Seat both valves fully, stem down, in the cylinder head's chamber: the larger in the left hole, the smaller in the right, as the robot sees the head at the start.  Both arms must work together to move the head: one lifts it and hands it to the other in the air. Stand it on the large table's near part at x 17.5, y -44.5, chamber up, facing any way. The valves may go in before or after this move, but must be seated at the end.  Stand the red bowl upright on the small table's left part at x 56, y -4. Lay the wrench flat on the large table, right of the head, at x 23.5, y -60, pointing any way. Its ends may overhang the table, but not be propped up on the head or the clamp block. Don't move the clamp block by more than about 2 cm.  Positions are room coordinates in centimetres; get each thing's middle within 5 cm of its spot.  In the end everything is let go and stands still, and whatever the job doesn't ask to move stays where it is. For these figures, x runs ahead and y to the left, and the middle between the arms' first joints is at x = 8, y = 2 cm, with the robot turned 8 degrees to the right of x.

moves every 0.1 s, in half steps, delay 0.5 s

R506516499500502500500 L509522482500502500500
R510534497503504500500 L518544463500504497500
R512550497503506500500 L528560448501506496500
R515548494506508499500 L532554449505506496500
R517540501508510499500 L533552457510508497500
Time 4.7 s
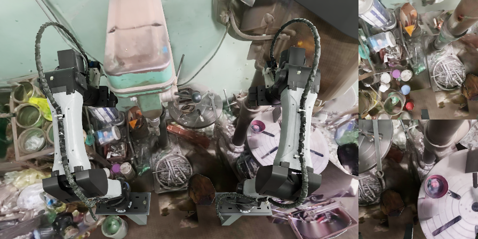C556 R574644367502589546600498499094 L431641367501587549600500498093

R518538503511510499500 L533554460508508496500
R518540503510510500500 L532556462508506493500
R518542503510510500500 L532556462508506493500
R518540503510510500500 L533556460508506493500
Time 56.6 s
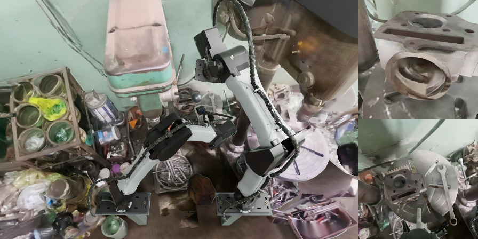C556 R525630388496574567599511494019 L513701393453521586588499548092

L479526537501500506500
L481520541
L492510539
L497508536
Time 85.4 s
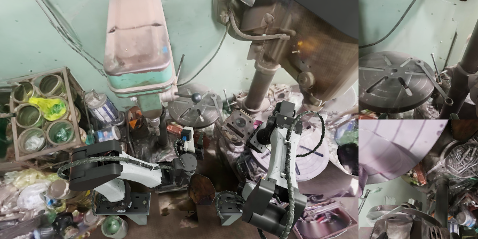C556 R571683346486592536434518427052 L514673353527508596595484474050

R532496459494518501490 L489584491490504545500
R538496461494516501490 L489584491490504545500
R556496457490522503490 L489584491490504545500
R569496463490524503490 L489584491492504547500
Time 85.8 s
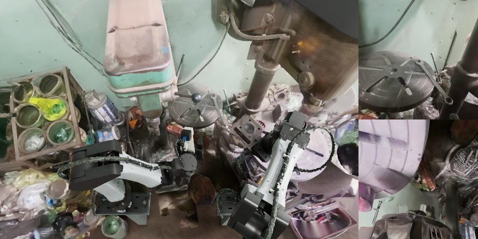C556 R576682336493593536422517440052 L514674353528509596595484474050

R576496470489522501490 L489584491492504547500
R580496471487522500490 L489576491491504544500
R578494474488520499490 L489568494492504539500
R571494477488518499490 L489566494492504539500
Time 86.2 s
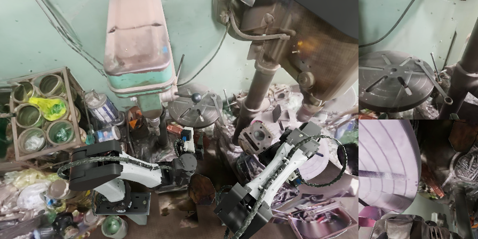C556 R582683327497595532413513453052 L514674353528509596595484474050

R562494479488516499490 L489564494493504538500
R540494488493508499490 L489564494493504538500
R531494489493508499490 L489564494493502538500
R527494488494508501490 L489562494493502538500
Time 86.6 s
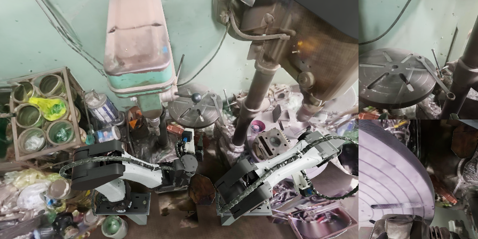C556 R593684321498597525406507467052 L514676353528510595596487474050

R528494486493508502490 L489562494493502538500
R530494488493508502490 L489562494493502538500
R527494491494508501490 L489562494493502538500
R525492491494508501490 L489562494493502538500
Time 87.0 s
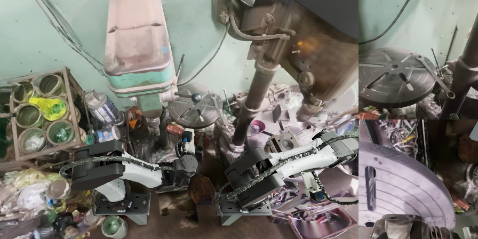C556 R601685319501598522404506474052 L514676353528510595595487473050

R521492489494508501490 L488556496493502535500
R521494489493508502490 L488544496495502529500
R516494492494506501490 L491530498497502520500
R511494493496504502490 L494524498498502516500
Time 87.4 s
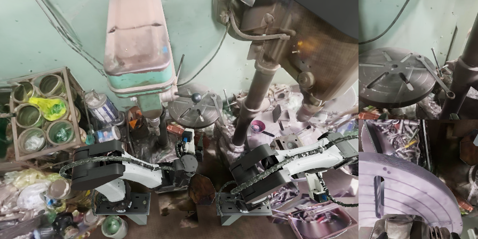C556 R604685318501598519403505478052 L514677352528511595596488473050

R506492495 L494522498497502513500
R505492496 L496518499496500512500
R505492496 L496516499497500510500
R505492496 L496516499497500510500
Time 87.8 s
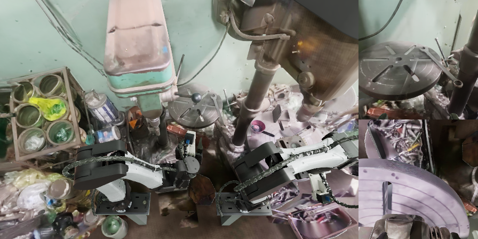C556 R607685317501598518402504481052 L513681352528515595596496473050

R505492496 L497514500498500509500
R504492498 L497514500498500509500
R504492498 L497514500498500509500
R502494497 L497512500498500509500
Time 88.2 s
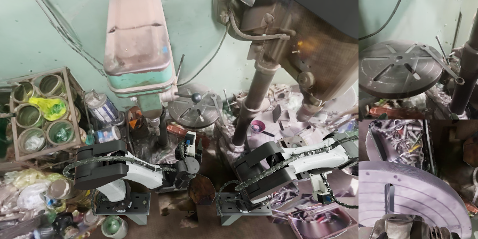C556 R607685317501598518402505481052 L513682352528516595596498472050

R499496494 L497510500498500509500
R499496494 L496510499497500508500
R499496494 L497510500497500508500
R498496496 L498510499498500506500
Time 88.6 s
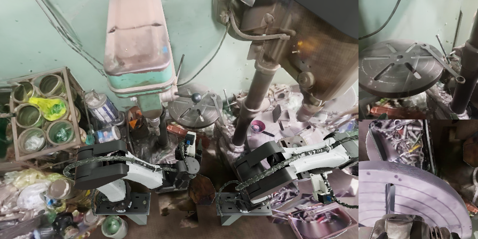C556 R608685317501598518402505481052 L513683352527516595596498472050

R500496497 L498506499
R500496497 L498506499
R498496496 L498506499
R498496496 L498506499
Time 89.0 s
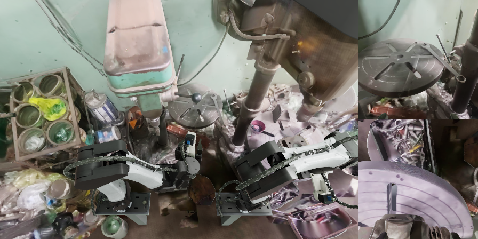C556 R608685317502598518402505482052 L513683352527517595596500472050

R498496496 L498506499
R498496496 L498506499
R500496497 L497506500
R500496497 L497504500
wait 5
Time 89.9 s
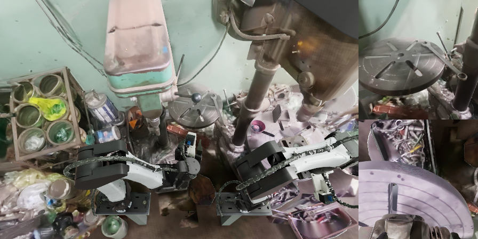C556 R608684317502598517402505482052 L513684352527517595596501472050

hold
hold
hold
R498508499
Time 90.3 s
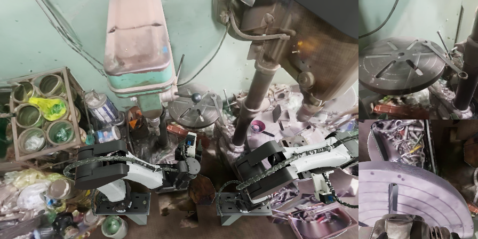C556 R608684316501599517402505482052 L513684352527518595596502472050

R498516499497500500490
R498522496
R495530496
R494536495
R491540495496500505490
R491540495
R494540495
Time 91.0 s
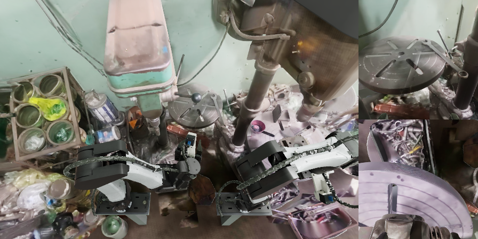C556 R608685316502599516402505482052 L513684352527518595596502472050

R494540495
R494538495498500503490
R494532495
R494524495
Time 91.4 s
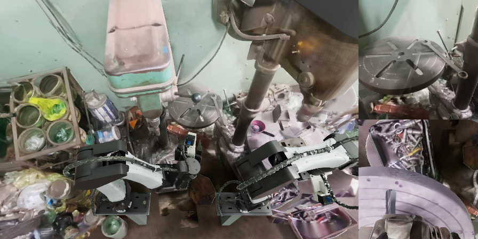C556 R608688316501599515402503482052 L512684352527518595596502472050

R492524497498500503523
R492522497498500503523
R492524497498500503521
R484526485491500505500
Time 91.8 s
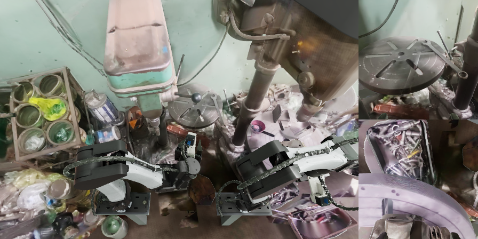C556 R608691315501599515402503482052 L512684352527518595596502472050

R480526480487500507500
R480526477487498507500
R480500480487498507500
R482474481487498507500
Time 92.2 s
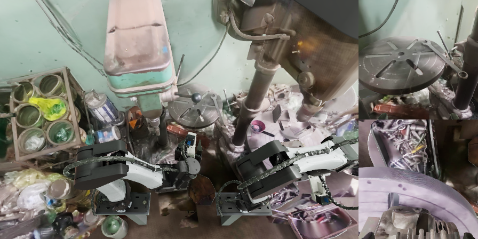C556 R610690318503598520402507483074 L512684352527518595596502472050

R481452482489498507500
R478446480488498509500
R475448480487498510500
R473450479487498510500
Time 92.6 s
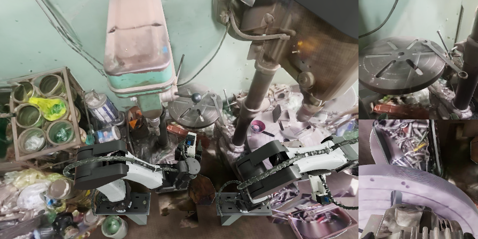C556 R610690318504598520402507483074 L512684352527518595596502472050

R450482489484486505500
R430514499480474500500
R418536508476464492507
R422544506475462486507
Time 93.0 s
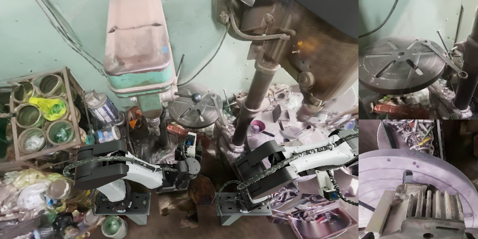C556 R612676319508597523402512483074 L512684352527518595596502472050

R439548503474464478508
R451548505474466475505
R458548505475468470507
R465546506474470468500
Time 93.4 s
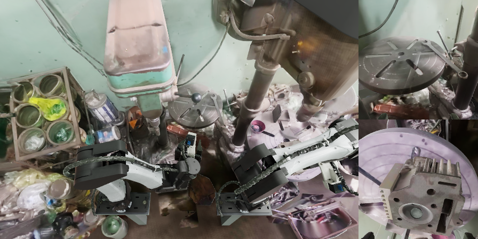C556 R606669324512596527406520472077 L512684352527518595596502472050

R474548505473470466506
R479548507474472465500
R491548508473472464500
R497548510473472464500
